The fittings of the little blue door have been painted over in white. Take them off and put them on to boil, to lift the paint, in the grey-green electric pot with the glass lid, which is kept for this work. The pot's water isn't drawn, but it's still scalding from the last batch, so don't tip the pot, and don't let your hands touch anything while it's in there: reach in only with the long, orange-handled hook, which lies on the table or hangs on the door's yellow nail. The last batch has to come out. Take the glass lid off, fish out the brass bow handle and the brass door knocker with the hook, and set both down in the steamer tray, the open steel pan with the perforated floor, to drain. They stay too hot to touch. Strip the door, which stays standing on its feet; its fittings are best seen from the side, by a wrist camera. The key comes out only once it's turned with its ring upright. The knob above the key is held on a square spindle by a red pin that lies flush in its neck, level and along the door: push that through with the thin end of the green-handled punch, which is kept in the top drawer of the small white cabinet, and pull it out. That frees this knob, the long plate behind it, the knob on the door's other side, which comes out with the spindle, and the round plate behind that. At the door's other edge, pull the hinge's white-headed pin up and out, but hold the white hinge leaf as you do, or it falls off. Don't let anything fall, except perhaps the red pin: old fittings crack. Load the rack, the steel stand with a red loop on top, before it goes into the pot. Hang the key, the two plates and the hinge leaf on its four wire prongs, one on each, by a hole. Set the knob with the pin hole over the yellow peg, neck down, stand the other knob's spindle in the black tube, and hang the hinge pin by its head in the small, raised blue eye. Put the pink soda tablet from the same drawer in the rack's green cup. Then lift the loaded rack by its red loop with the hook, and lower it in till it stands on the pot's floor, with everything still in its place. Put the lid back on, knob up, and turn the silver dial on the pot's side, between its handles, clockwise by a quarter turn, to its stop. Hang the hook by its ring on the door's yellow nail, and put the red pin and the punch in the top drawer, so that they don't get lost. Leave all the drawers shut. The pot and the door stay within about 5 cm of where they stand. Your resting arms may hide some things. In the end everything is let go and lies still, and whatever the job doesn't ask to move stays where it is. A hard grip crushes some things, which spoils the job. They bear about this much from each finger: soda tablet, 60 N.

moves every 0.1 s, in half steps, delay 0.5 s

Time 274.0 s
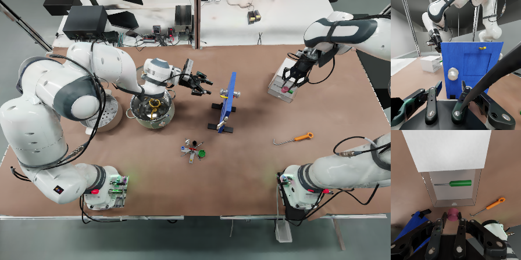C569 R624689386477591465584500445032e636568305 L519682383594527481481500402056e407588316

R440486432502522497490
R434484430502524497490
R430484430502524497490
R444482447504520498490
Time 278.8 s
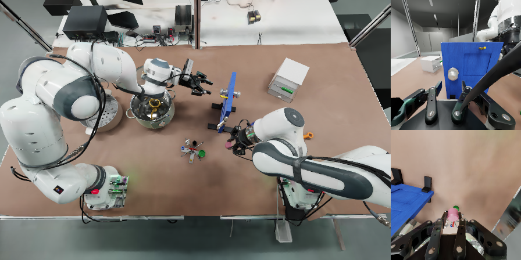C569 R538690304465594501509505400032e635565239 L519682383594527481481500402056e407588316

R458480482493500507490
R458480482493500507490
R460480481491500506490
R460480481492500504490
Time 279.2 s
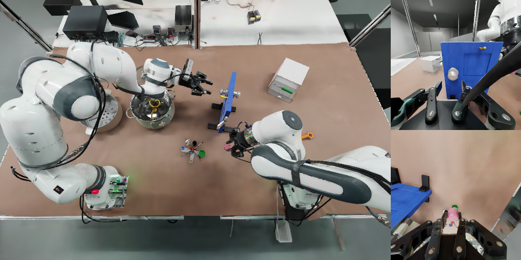C569 R537690302465593501508504400032e635565238 L519682383594527481481500402056e407588316

R460480481492500504490
R460480481492500504490
R460480481492500504490
R460480481492500504490
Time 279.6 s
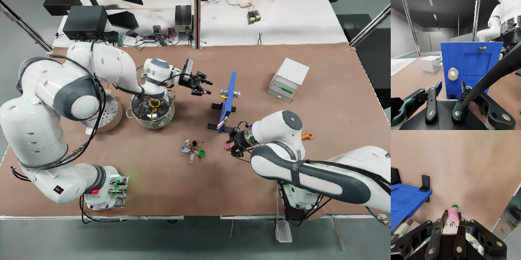C569 R537690303464593501507504400032e634565238 L519682383594527481481500402056e407588316

R465484480492500504490
R477492484493498503490
R490500490
R496506492
R497506493
R497506493
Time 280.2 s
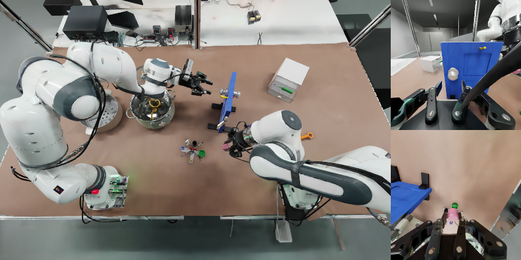C569 R534688302463593501507504400032e634565238 L519682383594527481481500402056e407588316

R497506493
R496504495
R496504495
R496504495
R496502495
R498502496
R497502498
R495500496e498496513
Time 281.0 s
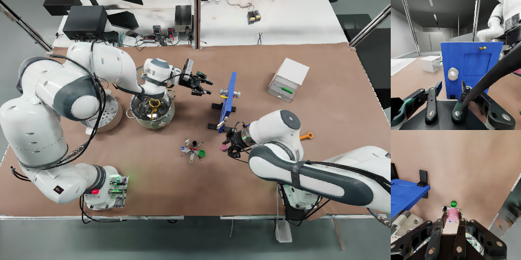C569 R532687301462593500507503400032e634565238 L519682383594527481481500402056e407588316

R491498499497504500490e500490524
R482494502496508499490e501484543
R474492506497512500490e502478566
R463492507497516500490e499472586
R455498507499518502490e492472603
R446506506498520503490e481474612
R442514502496520505490e468478613
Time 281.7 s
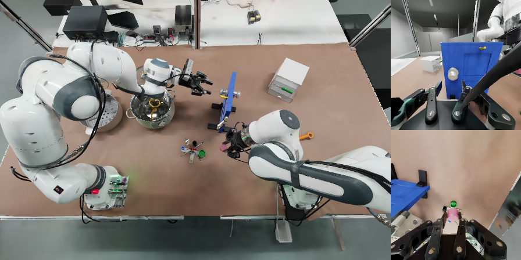C569 R532687300462593500506502400032e634565239 L519682383594527481481500402056e407588316

R438522500496518505490e457484607
R440526498495516506490e449492594
R445526495497512508490e448496578
R453524493498510506490e454500560
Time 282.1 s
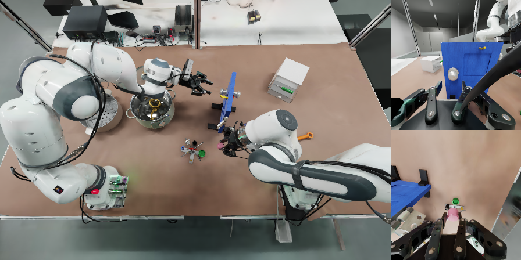C569 R527684302462593504496502400032e635562247 L519682383594527481481500402056e407588316

R466518493499506504490e465502541
R477512494e477502525
R485504497
R491500499
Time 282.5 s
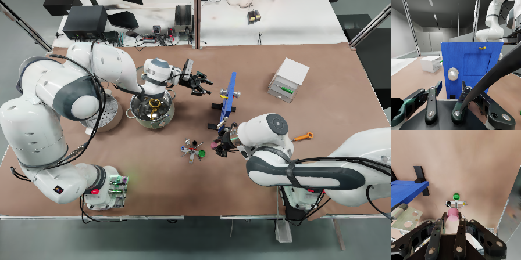C569 R519686303460591507485501401032e631560260 L519682383594527481481500402056e407588316

R494500498
R494500498
R495500496
R495500496
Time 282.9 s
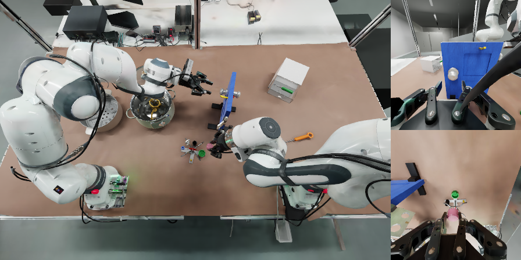C569 R515689302459591507481499402032e626560267 L519682383594527481481500402056e407588316

R495500496
R495500496
R495500496
R495502496
R498504499
R500504500
R502504501
hold
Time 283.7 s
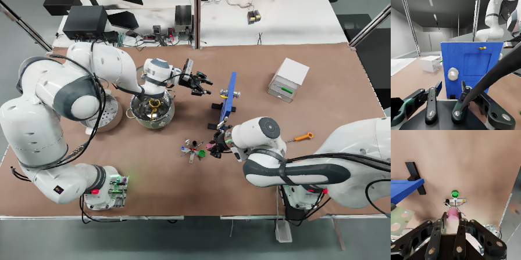C569 R514688302459591507481499402032e626560267 L519682383594527481481500402056e407588316

hold
R497514500
R494526501
R488548503
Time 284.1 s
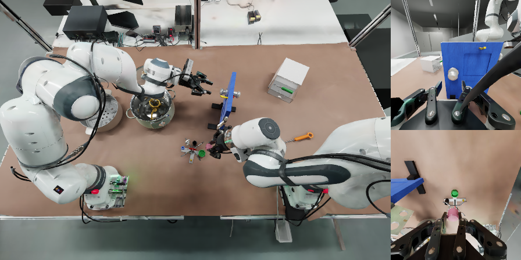C569 R514688302458591507482499402032e625560267 L519682383594527481481500402056e407588316

R483568503
R476584505
R472588504
R471582506
R476556505
R479544505
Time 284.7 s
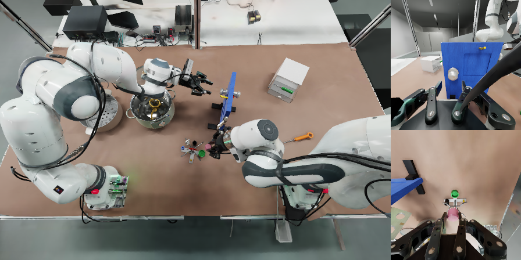C569 R513691302458590508481500402032e622561269 L519682383594527481481500402056e407588316

R481534506
R485528507
R486526505
R489524505
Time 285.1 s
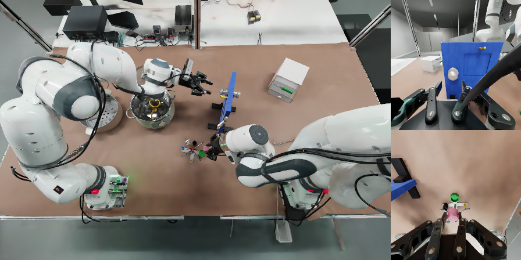C569 R511703302458591508480499402032e610564276 L519682383594527481481500402056e407588316

R492516504
R492516504
R492514504
R492516504
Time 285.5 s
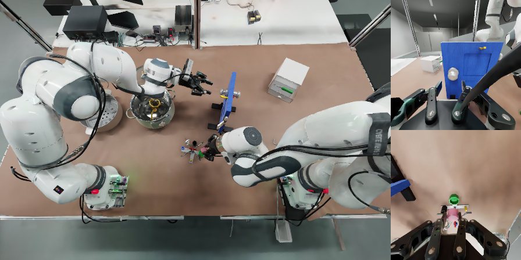C569 R509709302458591507480499402032e604567280 L519682383594527481481500402056e407588316

R492518504
R494514505
R496508505
R496502505
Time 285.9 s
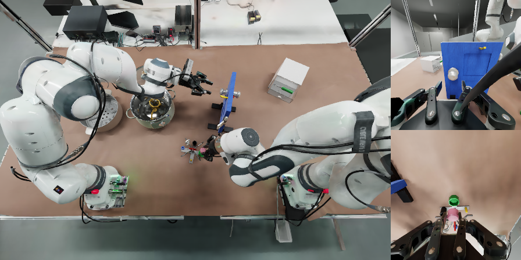C569 R508712302458591507480499402032e600569282 L519682383594527481481500402056e407588316

R496498505
R496498505
R499498504
hold
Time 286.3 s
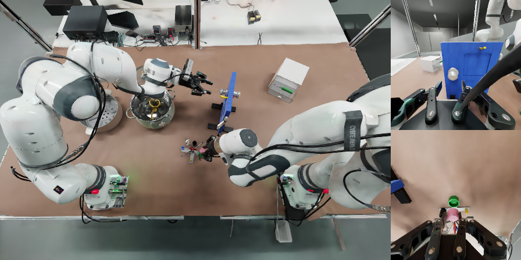C569 R507715302458591507480499402032e598570283 L519682383594527481481500402056e407588316

hold
hold
hold
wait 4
R498508499
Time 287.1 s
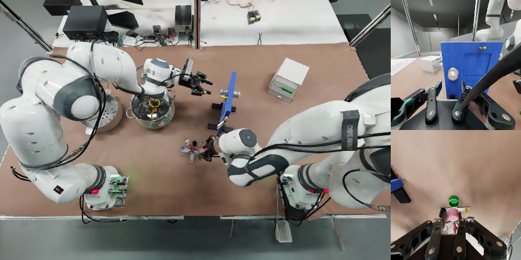C569 R507715303458591507481499402032e598571284 L519682383594527481481500402056e407588316

R499516494500498500490
R499526494
R499532494
R497528493
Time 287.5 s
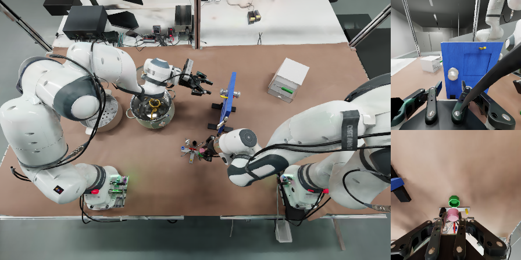C569 R507715303458591507482500402032e598571284 L519682383594527481481500402056e407588316

R495524494
R495520494
R494516495
R495516494
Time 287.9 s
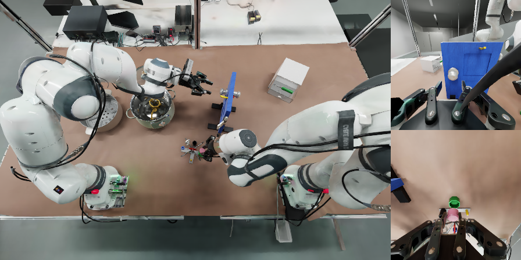C569 R507716303458591508483500402032e596571284 L519682383594527481481500402056e407588316

R495516494
R496518495
R496514495e489514522
R496508495e493510520
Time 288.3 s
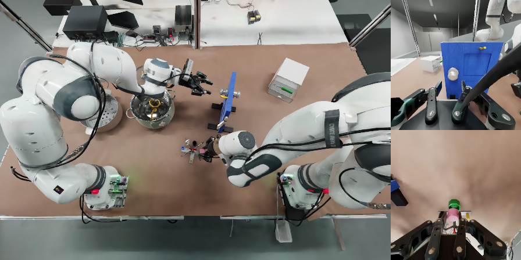C569 R507720303458591508483501402032e593574286 L519682383594527481481500402056e407588316

R495504494
R495500494
R497500493
R499500492
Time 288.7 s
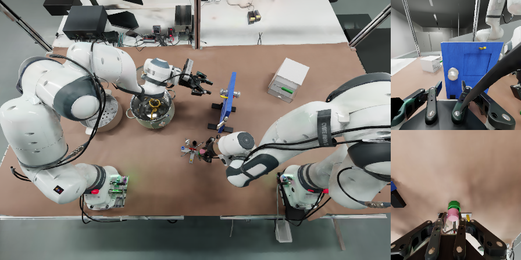C569 R507722303458591508483501401032e592575288 L519682383594527481481500402056e407588316

R499500492
R499500492
R499500492
R499500492
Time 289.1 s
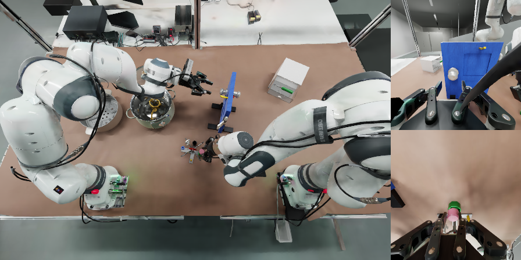C569 R507723303458591507484501401032e591576290 L519682383594527481481500402056e407588316

R499500494
hold
hold
hold
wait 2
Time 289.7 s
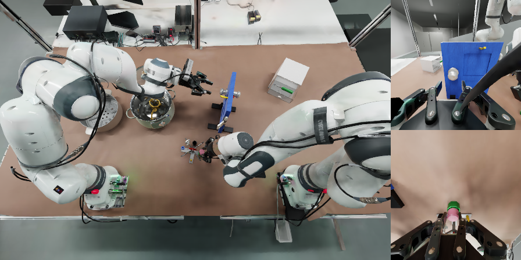C569 R507723302458591507483500401032e591576290 L519682383594527481481500402056e407588316

hold
R498502499
R498506499
R500510500
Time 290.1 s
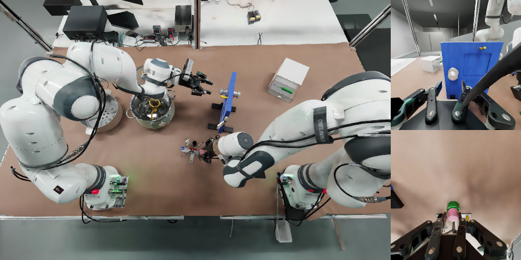C569 R507723302458591507483500401032e591576290 L519682383594527481481500402056e407588316

R500512500
R500514500
R498516499
R498512499
R498506499
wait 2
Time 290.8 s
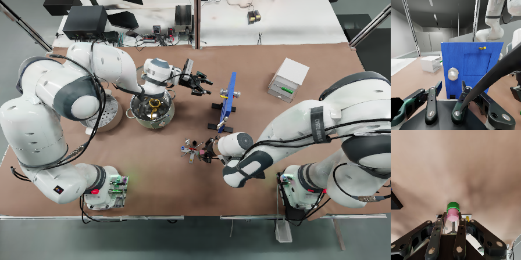C569 R507724302458591507483500401032e590577291 L519682383594527481481500402056e407588316

hold
hold
hold
R500498500500500500514
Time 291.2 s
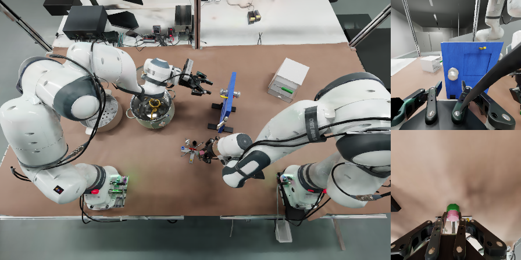C569 R507726302458591507483500402032e589578291 L519682383594527481481500402056e407588316

R500498500500500500510
R500498500500500500510
hold
hold
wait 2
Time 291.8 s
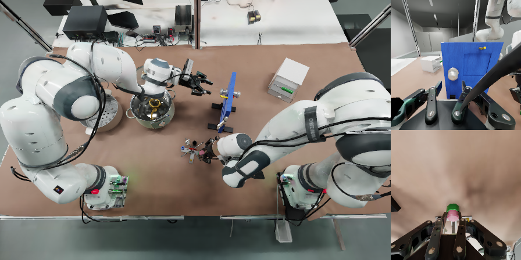C569 R507726302458591507483500402035e589579292 L519682383594527481481500402056e407588316

hold
hold
hold
hold
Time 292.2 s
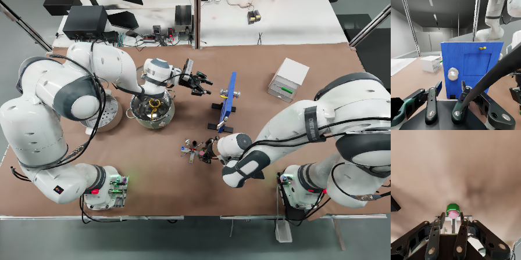C569 R506726302458590507483500402042e589578291 L519682383594527481481500402056e407588316

hold
R503488500
R503476500
R503460500
R503446500
R505428496
R511414495
R524400495
R535390493
R560394489500502497496
R581400484
R608408480498502496491
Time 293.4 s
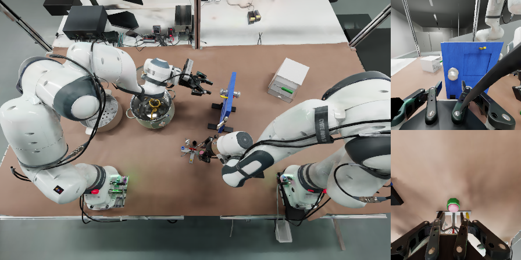C569 R504721303457590507483500401042e592575289 L519682383594527481481500402056e407588316

R629414482500502497495
R629422482500500497492
R625426482
R602438482500500500495
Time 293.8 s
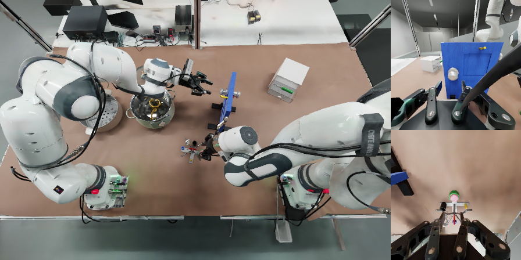C569 R506707303457590507484500401039e603567279 L519682383594527481481500402056e407588316

R582448485
R557466489
R537480490
R521490491
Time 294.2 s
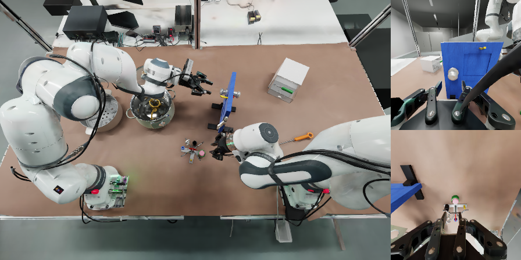C569 R520696301459591508483500401031e621561269 L519682383594527481481500402056e407588316

R513494492494502501500
R510496490494502501500
R509494491494502501500
R509494491
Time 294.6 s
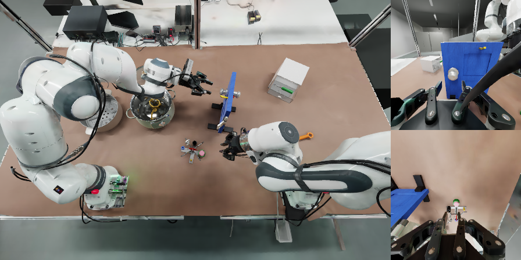C569 R530690300459591509484502401028e637560261 L519682383594527481481500402056e407588316

R509494491
R509494491
R509494491
R507492493
R506492495
R505494496
R506496499
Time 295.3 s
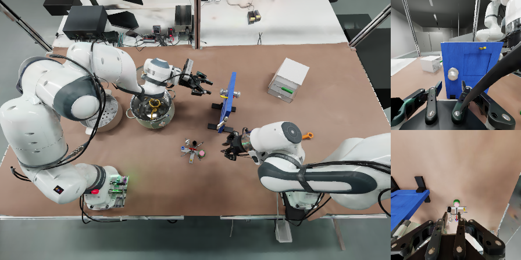C569 R531690300459591509484502401028e639560260 L519682383594527481481500402056e407588316

R506498499
R504498501
R504498501
R504498501
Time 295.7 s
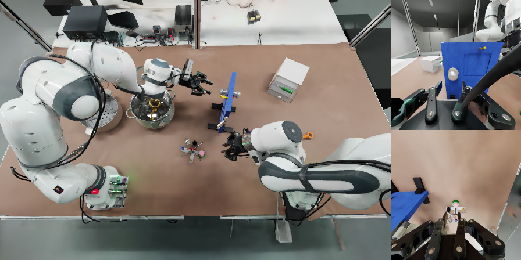C569 R531689299459591507482500402028e639560260 L519682383594527481481500402056e407588316

R503498500
R503498500
R503496500
R503496500
R503498500
R503498500
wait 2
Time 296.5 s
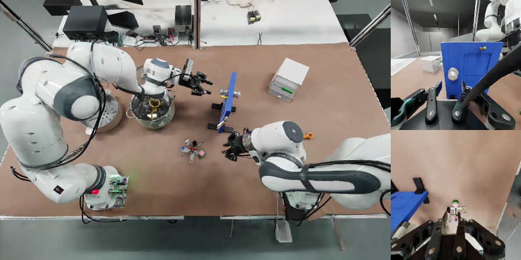C569 R532689299458591507483500402028e640560260 L519682383594527481481500402056e407588316

R505500504500502500500e504500498
R511504508496504499500e502500497
R520510517491510499500e500500500
R528518526485516497500e496500502
R539526535481524496500e492500504
R547532541476530495500e486498505
R551536542471536496500e483498507
R552538540464540499500e479498512
R551540539462544502500e474498516
R545538537458546507500e470498521
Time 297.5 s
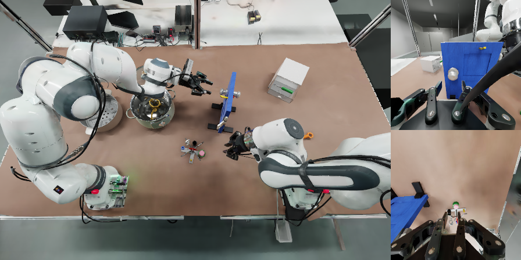C569 R534691300459591504477494403028e640560260 L519682383594527481481500402056e407588316

R537536537456550510500e467498525
R528532540455552514500e463498530
R519526546456556520500e460498535
R508522553458558524500e458498541
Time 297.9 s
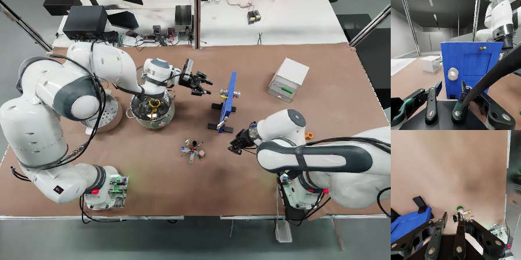C569 R542696304460591496459478411028e640560261 L519682383594527481481500402056e407588316

R503516564460560528500e457498546
R498510578465560531500e458498548
R496502594471562533500e458498551
R499496610475564534500e460500552
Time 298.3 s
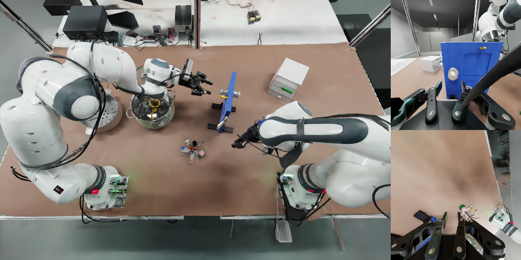C569 R547698308449585486442454432028e639560262 L519682383594527481481500402056e407588316

R504492624480564535500e461500553
R511490634485564534500e465500556
R523490642491562530500e466500557
R534492643494560528500e468502558
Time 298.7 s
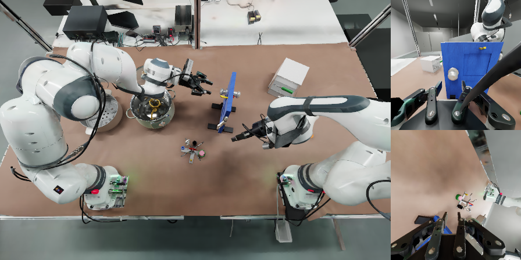C569 R546695315429570490438431463028e637560264 L519682383594527481481500402056e407588316

R542496639498556523500e469502557
R549502630499550519500e470502555
R552510616498544513500e473502554
R549516600497538510500e474502553
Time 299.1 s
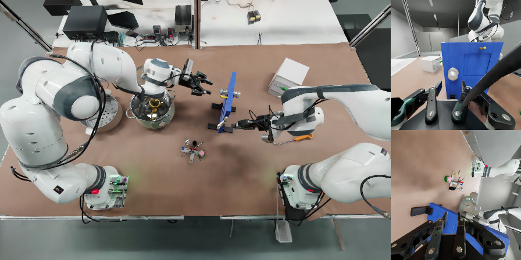C569 R545688332415551511448415488028e636559266 L519682383594527481481500402056e407588316

R543522578496530505500e475502548
R530532554494520501500e474502546
R520538534492512497500e477502542
R512542521492506494500
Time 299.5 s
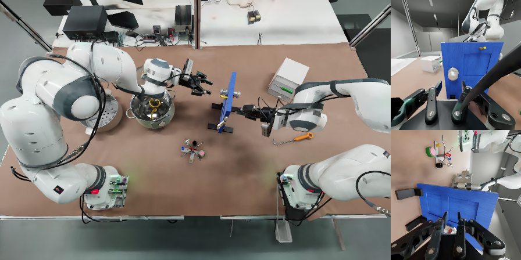C569 R550681351414535537462408500028e636559269 L519682383594527481481500402056e407588316

R508544513492502494500
R506544512493502493500
R507544510493502493500
R507544510493502493500
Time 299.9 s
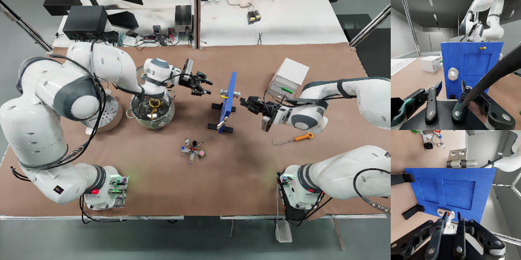C569 R555678361418528550469405503028e635559270 L519682383594527481481500402056e407588316

R507544510492502494500
R506544509490502493500
R506546509490502493500
R506546509490502493500
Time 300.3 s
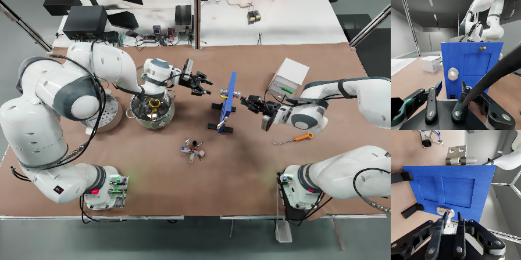C569 R556677362419528551469405503028e635559270 L519682383594527481481500402056e407588316

R506546509490502493500
R506546509490502493500
R506546509490502493500
R506544509492500494500
R507538507492500494500
R505528504495500494500
R503518500
R502512497
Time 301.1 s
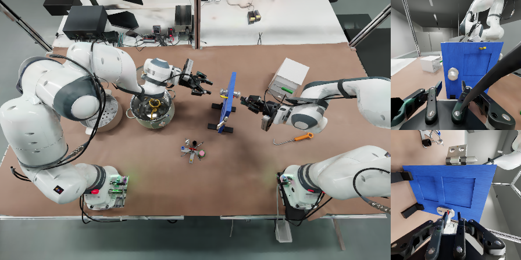C569 R556678362419528551469405503028e635559271 L519682383594527481481500402056e407588316

R504510495
R505510494
R504510495
R502506494
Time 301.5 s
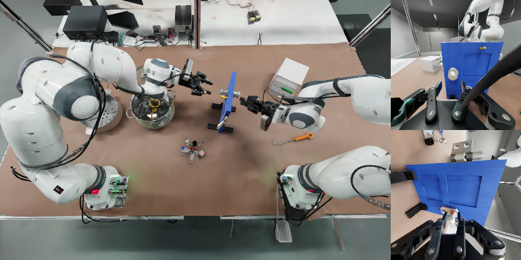C569 R556681364420531551468406506028e633560275 L519682383594527481481500402056e407588316

R501506496
R501506496
R501506496
R501506496
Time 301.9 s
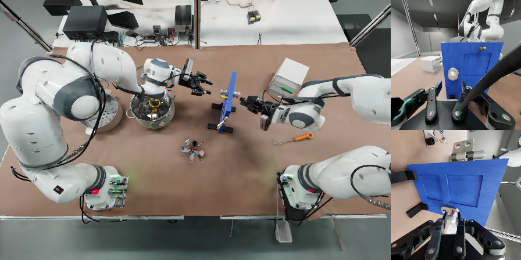C569 R556682364420531551467406506028e632560275 L519682383594527481481500402056e407588316

R494506501
R487508508
R479508515
R474510518
R472512519
R471514516
R472514514
R473512513
R475512511
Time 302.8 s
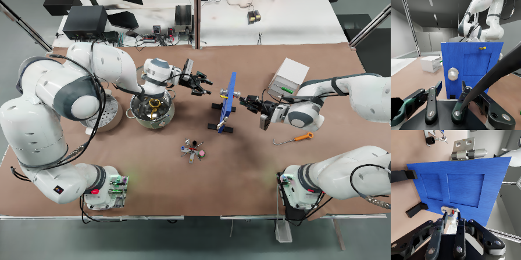C569 R555682365420532551467406506028e632560276 L519682383594527481481500402056e407588316

R474510508
R479508505
R479506505
R479504505
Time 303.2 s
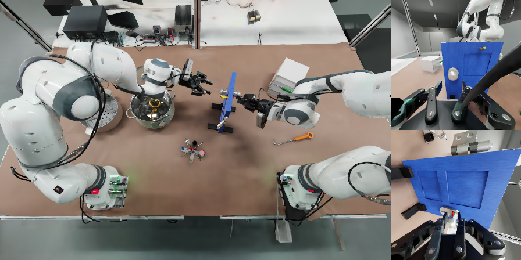C569 R552684368420532551466406506028e629561280 L519682383594527481481500402056e407588316

R479504505
R476506505
R480504503
R484504501
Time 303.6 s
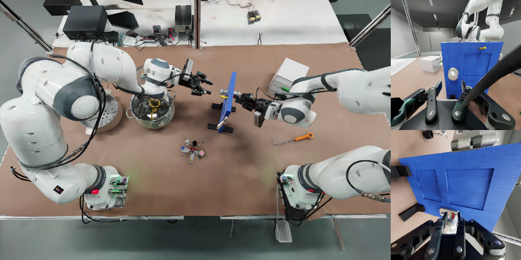C569 R550685370420533551466406506028e627561283 L519682383594527481481500402056e407588316

R488502499
R492500497
R492500497
R492498497
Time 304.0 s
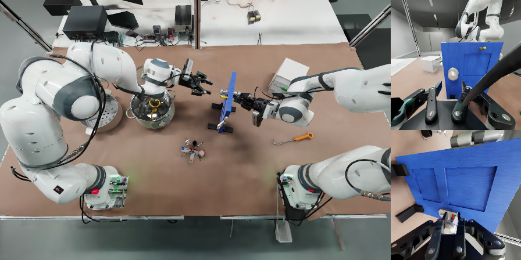C569 R548686371420532551466406506028e626562285 L519682383594527481481500402056e407588316

R492498497
R492498497
R492498497
R492498497
